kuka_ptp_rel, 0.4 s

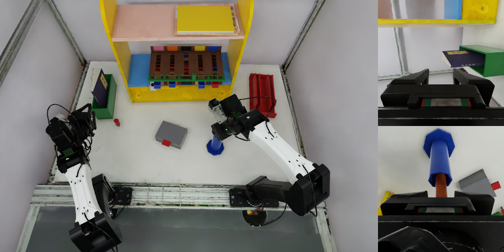R joints 32 69 60 -54 -2 0, 238 -151 168, 36 26 -89, -54 84 3, 45. L joints 30 35 25 -4 34 -83, 272 351 244, 98 -8 -19, -19 1 -98, 40. Camera -198 -24 969, 49 -1 -87, 1 -100 1

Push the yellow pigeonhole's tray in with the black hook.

R: GRIP(41.3)
L: PTP_REL {A1 -0.40, A2 -0.33, A3 -0.37, A4 0.55, A5 -0.74, A6 -0.08}
L: GRIP(40.7)
